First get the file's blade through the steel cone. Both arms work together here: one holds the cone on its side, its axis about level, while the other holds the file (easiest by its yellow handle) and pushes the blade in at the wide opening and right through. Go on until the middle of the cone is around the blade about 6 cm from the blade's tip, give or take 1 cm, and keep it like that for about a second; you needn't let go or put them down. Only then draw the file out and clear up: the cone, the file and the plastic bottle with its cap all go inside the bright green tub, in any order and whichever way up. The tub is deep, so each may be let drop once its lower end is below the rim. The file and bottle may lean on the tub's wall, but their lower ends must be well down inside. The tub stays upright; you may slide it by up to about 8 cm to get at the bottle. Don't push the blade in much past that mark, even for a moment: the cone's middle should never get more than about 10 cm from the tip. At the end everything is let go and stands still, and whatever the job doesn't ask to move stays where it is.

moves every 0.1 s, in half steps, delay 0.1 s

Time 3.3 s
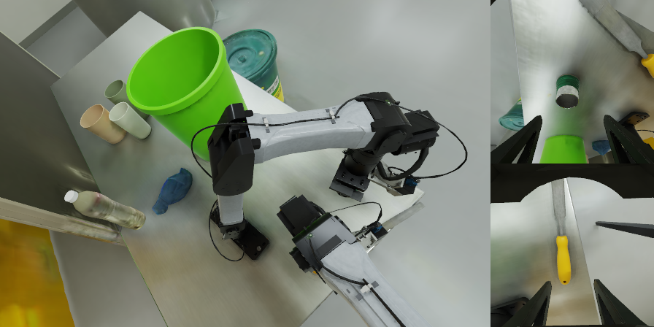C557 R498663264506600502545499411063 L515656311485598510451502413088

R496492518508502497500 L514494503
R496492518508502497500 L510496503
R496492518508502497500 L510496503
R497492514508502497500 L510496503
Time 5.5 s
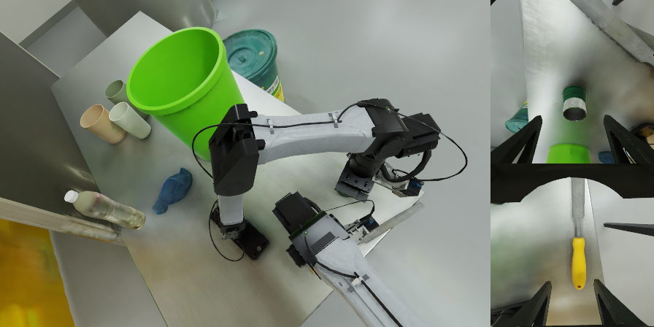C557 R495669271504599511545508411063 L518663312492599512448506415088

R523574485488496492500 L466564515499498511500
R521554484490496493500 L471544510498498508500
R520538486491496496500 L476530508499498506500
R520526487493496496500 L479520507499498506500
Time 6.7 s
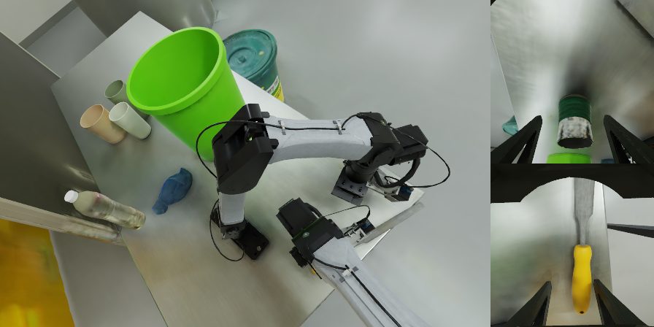C557 R495677271505599510546506412063 L516670314490599512448505415088

R520518487493498496500 L482512505499498506500
R520518486491498496500 L488508503
R520518487491498496500 L493504501
R520518487493498496500
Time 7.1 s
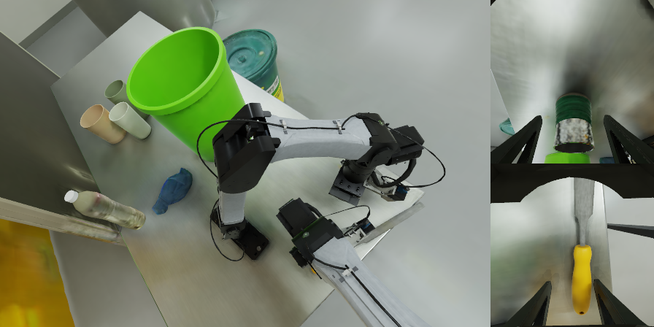C557 R495677271505599510546506412063 L515672314487599512449504414088

R520518487493498496500
R520518487491498496500
R520518487493498496500
R520516487493498496500
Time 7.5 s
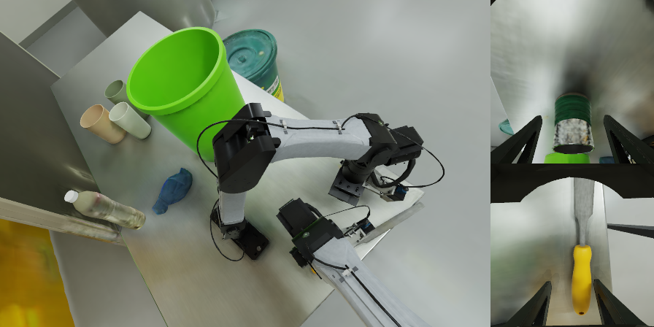C557 R495677271505599510546506412063 L514672314487598512449503414088

R520518487493498496500
R520516487491498496500
R520516487491498496500
R520516487493498496500
R520516487493498496500
R520516487491498496500
R520516487493498496500
R520516487493498496500
R529524481493498496500
R539532475491498496500
R539526475491498496460 L502498501501500498460
R528514483495498497460 L502498501501500498460
R524512487495500497460 L502498501501500498460
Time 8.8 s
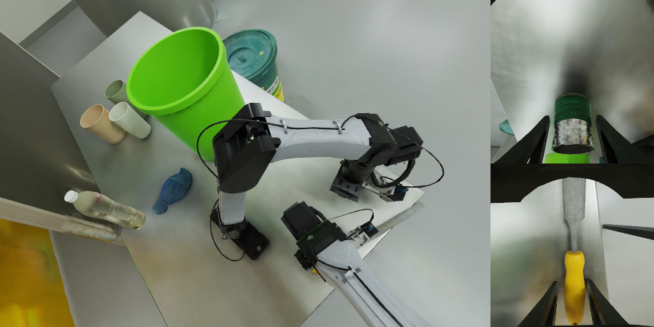C557 R497679269506599508547504412027 L514672314487598512449503414049

R520512490496500498474 L502498501501500498460
R520512490496500498474 L502498501501500498460
R520512490495500497474 L502498501501500498460
R520512490 L502498501501500498460
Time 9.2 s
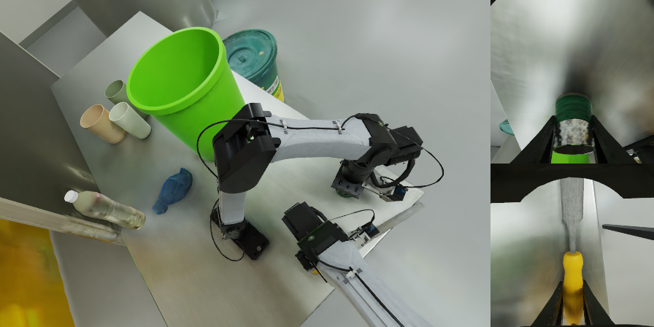C557 R497679269506599508547504412026 L514672314487598512449503414048

R511498496 L502492501
R501486503 L502486501
R504464511498496499490 L504462506498498495490
R506446519504492502490 L508438511498498490490
R527430531510476503490 L520404532495494469490
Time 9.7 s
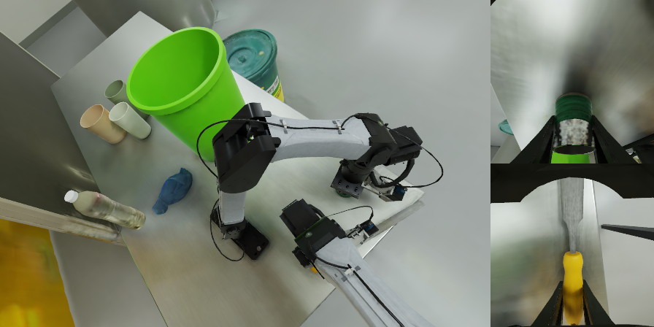C557 R497676269507600507547503412026 L511672315483598511449501414048

R546414547518464504490 L538374550495492446490
R570400570530446502490 L539356566493492428490
R584392583540432500490 L538356572493494419490
R595396584545420491490 L521370562494502421490
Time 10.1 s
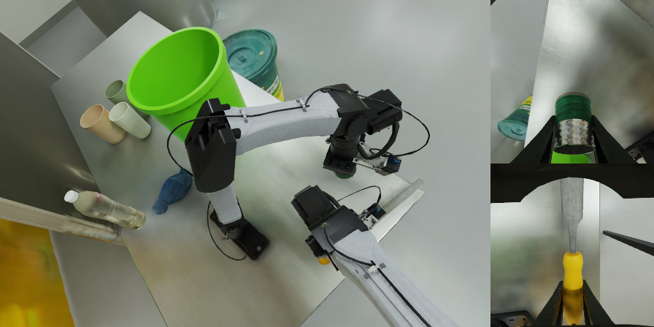C557 R505666280501598519562514423026 L516653328514598511460516410048

R606410570542416478490 L502390546495510428490
R611420559541414467490 L494408526498516437490
R611422554540414459490 L494412517501520438490
R611418550541416453490 L494418504505524440490
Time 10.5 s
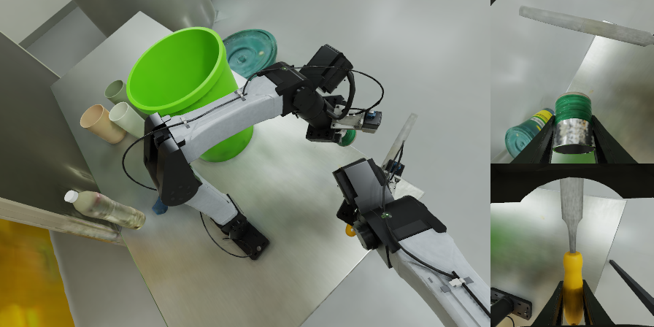C557 R522654295497590543586524455026 L513639339547587514469531410048

R609414546542420447490 L494422499507526441490
R608410539542422442490 L496428489508528446490
R603410535540424437490 L499430484510530447490
R600408529539426430490 L501432476512532448490
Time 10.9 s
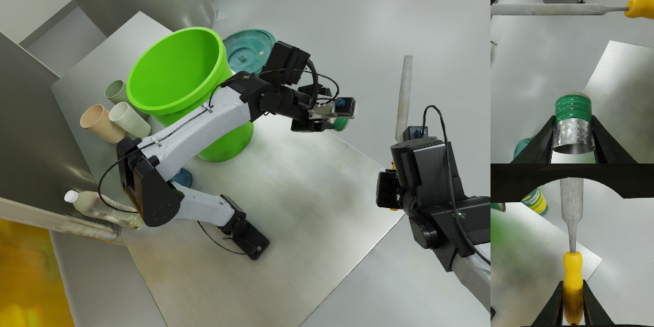C557 R542641308501577564599506490026 L510630343569570516473546415048

R595408524538430427490 L500432473514534449490
R591408518536434422490 L500430469515534452490
R590406515536436417490 L501428465517536452490
R588406507532440411490 L501422461521536452490
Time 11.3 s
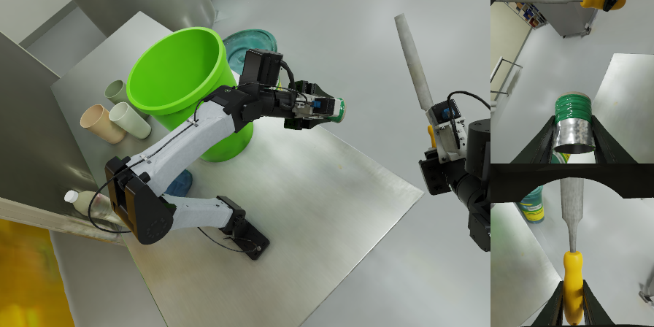C557 R561626316508559580594469514026 L509622343585551514477560424048

R583406503531444408490 L500420460523538453490
R580404497530448403490 L497414456526538455490
R575404492529452400490 L493410454528538456490
R569408487527458400490 L490404448532538458490
